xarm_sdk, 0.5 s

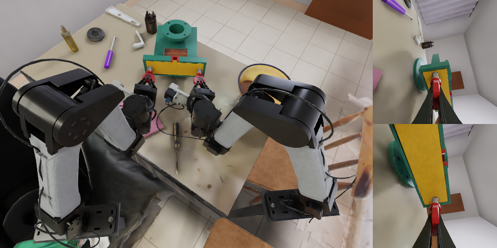R 396 -54 97, 99 -10 1, -3 -20 98, 10. L 412 120 101, 99 -10 -2, 0 -20 98, 10. Camera -26 46 605, 46 -7 -89, -8 -100 4
right.set_servo_cartesian([395.5, -53.9, 97.0, 89.7, -11.8, 84.2])
right.set_gripper_position(91)
left.set_servo_cartesian([411.8, 119.9, 100.9, 91.3, -11.5, 84.0])
left.set_gripper_position(90)

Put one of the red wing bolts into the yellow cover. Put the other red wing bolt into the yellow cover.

right.set_servo_cartesian([399.5, -52.9, 96.9, 89.6, -11.3, 84.3])
right.set_gripper_position(0)
left.set_servo_cartesian([416.8, 117.6, 100.7, 90.9, -11.4, 83.6])
left.set_gripper_position(0)
